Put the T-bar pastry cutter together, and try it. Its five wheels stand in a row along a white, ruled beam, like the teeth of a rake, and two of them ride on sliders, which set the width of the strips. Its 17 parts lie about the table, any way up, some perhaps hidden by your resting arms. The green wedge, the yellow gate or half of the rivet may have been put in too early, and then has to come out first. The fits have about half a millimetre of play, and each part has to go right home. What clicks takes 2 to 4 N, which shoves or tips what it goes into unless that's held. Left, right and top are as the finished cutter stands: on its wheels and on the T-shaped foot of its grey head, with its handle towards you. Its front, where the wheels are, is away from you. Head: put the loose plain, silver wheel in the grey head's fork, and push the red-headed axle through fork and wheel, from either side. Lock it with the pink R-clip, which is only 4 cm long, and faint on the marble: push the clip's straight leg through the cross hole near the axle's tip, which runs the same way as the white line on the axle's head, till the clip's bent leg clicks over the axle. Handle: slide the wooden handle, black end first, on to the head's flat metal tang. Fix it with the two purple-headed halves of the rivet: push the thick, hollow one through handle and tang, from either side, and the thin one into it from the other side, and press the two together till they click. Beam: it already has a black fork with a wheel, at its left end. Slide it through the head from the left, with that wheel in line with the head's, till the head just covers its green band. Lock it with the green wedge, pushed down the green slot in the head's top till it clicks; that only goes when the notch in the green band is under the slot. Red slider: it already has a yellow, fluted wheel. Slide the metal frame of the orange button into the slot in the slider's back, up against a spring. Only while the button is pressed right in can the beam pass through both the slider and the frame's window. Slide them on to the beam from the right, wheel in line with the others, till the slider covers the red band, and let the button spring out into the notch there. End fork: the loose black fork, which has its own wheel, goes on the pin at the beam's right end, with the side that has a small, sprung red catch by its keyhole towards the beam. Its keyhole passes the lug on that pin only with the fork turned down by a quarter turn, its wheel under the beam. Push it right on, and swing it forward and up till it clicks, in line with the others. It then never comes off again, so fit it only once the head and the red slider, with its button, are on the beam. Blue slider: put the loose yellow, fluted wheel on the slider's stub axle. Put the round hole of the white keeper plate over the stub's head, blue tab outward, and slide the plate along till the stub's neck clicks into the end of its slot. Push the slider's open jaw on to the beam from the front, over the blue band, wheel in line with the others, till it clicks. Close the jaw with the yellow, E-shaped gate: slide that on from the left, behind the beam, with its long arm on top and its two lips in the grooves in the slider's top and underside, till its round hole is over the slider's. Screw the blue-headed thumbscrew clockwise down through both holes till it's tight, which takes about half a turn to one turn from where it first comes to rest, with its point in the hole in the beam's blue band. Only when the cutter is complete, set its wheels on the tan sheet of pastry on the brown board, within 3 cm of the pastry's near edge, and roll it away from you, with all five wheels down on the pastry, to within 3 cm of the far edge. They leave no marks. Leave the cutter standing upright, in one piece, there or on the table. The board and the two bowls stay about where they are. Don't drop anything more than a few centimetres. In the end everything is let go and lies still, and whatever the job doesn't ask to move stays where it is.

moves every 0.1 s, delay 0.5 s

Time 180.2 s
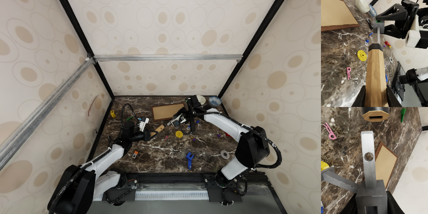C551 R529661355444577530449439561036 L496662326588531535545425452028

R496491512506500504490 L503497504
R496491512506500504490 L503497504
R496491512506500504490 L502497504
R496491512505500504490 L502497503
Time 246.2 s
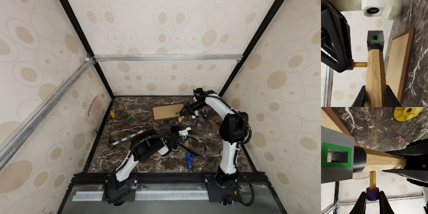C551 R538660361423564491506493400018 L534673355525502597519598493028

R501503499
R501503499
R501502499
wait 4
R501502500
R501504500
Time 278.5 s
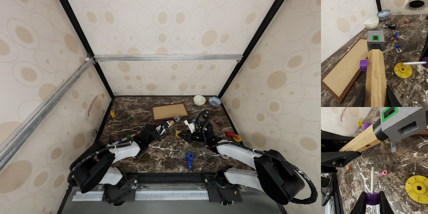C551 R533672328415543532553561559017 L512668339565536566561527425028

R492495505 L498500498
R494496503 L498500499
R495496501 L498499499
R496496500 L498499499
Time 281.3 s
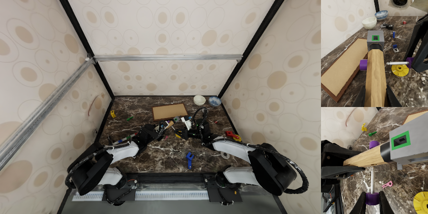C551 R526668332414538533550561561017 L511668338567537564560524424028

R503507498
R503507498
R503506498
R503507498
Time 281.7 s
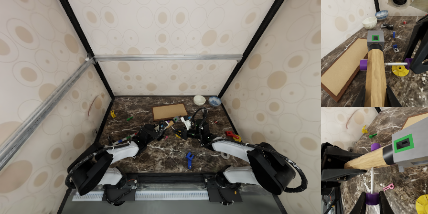C551 R526668332414537534551562560017 L511668338567537564560524424028

R503506498
R503506498
R503506498
R503506498
R503506499
R502506499
R502505499
R502504499
R502503499
R502504498
R502503498
R501503498
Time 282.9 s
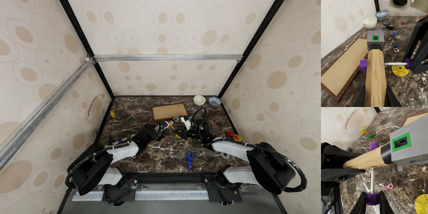C551 R526669332414538535551562560017 L511668338567537564560524424028

R502503498
R501503498
R501504498
R501503498
R501503498
R501504498
R501504498
R501503499
R500503499
R500503499
R500503499
R500502499
R500502499
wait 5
R499501501
R498500502
R498499502
R498497502
R498496502
R498496502
R498495502
R498495502
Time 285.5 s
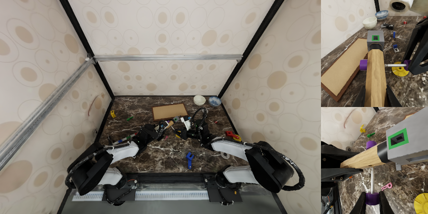C551 R526670332415539535552562559017 L511668338567537564560524424028

R498495502
R498495502
R498495502
R498496502
R499497501
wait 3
R499500501
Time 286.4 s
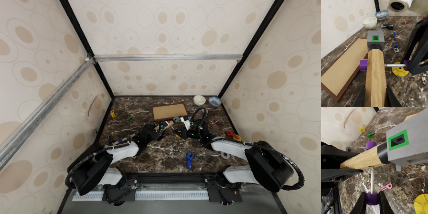C551 R526669333414538535552562559017 L511668338567537564560524424028

R497499503
R497499503
R498500502
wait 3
R498500502
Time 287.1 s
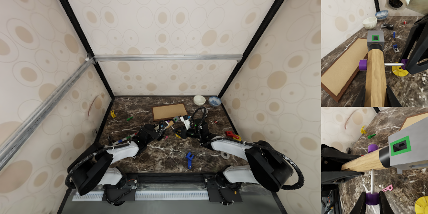C551 R525669333414538535552562559017 L511668338567537564560524424028

R497499504
R496498506
R495498507
R495498507
R495498507
R497499504
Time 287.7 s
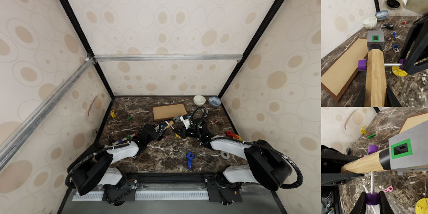C551 R524669334414538535552562559017 L511668338567537564560524424028

R499499502
hold
hold
R499500501
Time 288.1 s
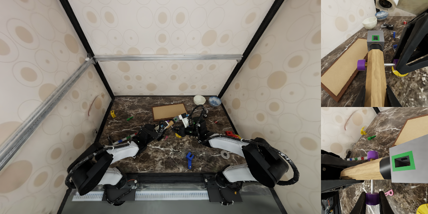C551 R523668337414538535552562559017 L511668338567537564560524424028

R499499502
R499499502
R499499502
hold
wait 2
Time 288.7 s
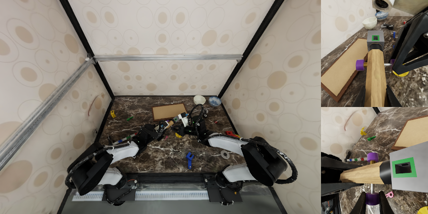C551 R522667337414538535552562559017 L511667338567537564560524424028

hold
hold
R499500502
hold
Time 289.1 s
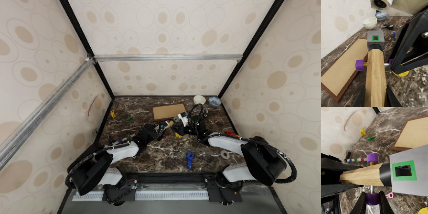C551 R522667338414538535552562559017 L511667338567537564560524424028

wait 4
R500499500501499500514
R500500500501499500511
R500500500501499500509
hold
hold
hold
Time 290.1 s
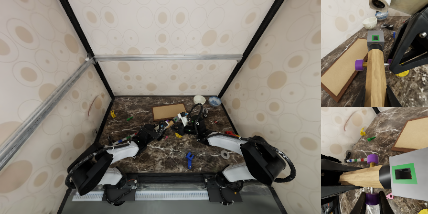C551 R522667338414538535552562559018 L511667338567537564560524424028

hold
hold
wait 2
R506497498
R511495496
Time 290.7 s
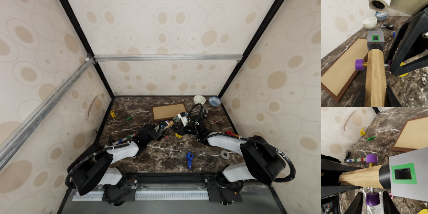C551 R522668338415539535552562559028 L511667338567537564560524424028

R520490491498501500540
R529485487495503499540
R527486486487505498540
R521493486479507496525
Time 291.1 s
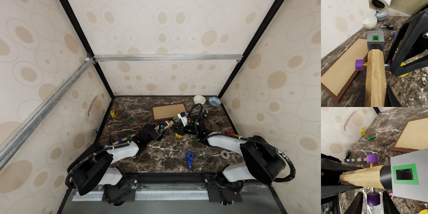C551 R521667338414538534551561560028 L511667338567537564560524424028

R512500489472508495515
R509499492470510495500
R509499495469513494500
R509500495469515494500
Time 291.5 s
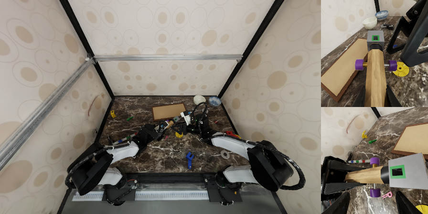C551 R528660337414536537552561560077 L511667338567537564560524424028

R508502495469516493500
R506505494469516492500
R504508494468516491500
R504509494469517490500
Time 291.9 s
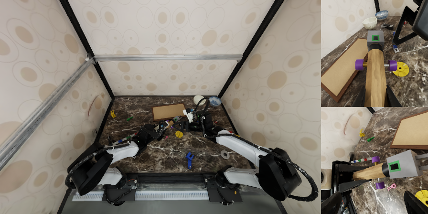C551 R529656337418546533557571542092 L511667338567537564560524424028

R505509494469518489500
R505508493470518489500
R505508494471519488500
R505509494472520487500
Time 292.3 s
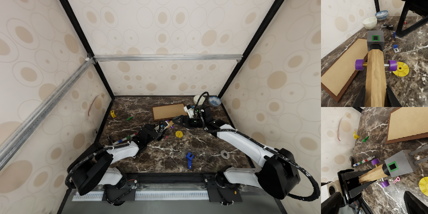C551 R529652339424556531563576517092 L511667338567537564560524424028

R505509493472520487500
R506509493473521486500
R507510493474521485500
R506510492474522484500
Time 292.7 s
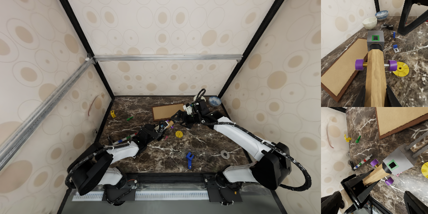C551 R527650340432568527568573490092 L511667338567537564560524424028

R506511492475522483500
R507512492476522483500
R507515492477523482500
R507517491477523481500
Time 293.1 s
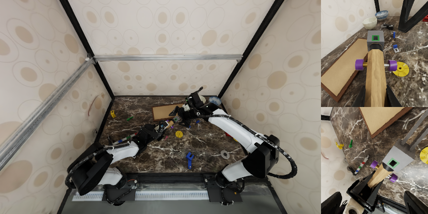C551 R524648342442578522570562465092 L511667338567537564560524424028

R507522490481519482500
R509525488485515485500
R512526487488511487500
R511521490491509489500
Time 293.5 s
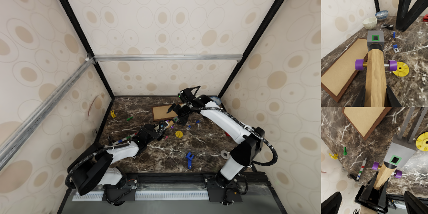C551 R521648345453587516567547442092 L511667338567537564560524424028

R509520492493507490500
R509516492494506491500
R509514492495504492500
R508514493496503493500
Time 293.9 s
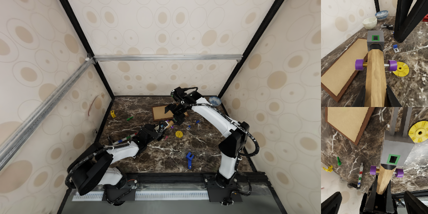C551 R518652345463592510562533429092 L511667338567537564560524424028

R508517493496503493500
R507518493496503493500
R508518492496502493500
R508515493496502493500
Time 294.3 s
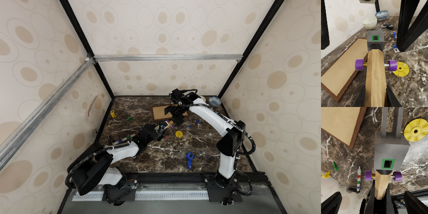C551 R518655345466594509560529425092 L511667338567537564560524424028

R509513493496502493500
R509512493496502493500
R509512492496502493500
R509511492496502493500
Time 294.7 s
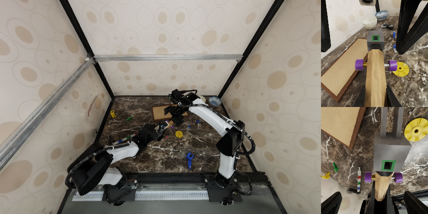C551 R518656345466594509560529425092 L511667338567537564560524424028

R510511492496502493500
R510511492496502493500
R510511492496502493500
R510511492496502493500
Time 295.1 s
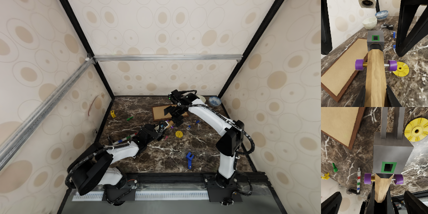C551 R518657345466594509560529425092 L511667338567537564560524424028

R509511492496502493500
R509510492496502494500
R507509493497501495500
R507507494497501496500
R506505494498501496500
R506505494498501497500
R506505494498501497500
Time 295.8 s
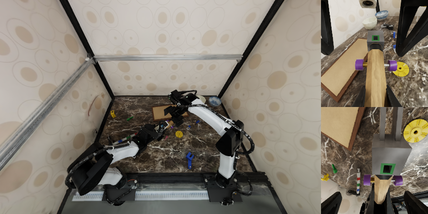C551 R518658345468594509560527424092 L511667338567537564560524424028

R505504495498501497500
R505502496498501497500
R505501496498501498500
R504501496
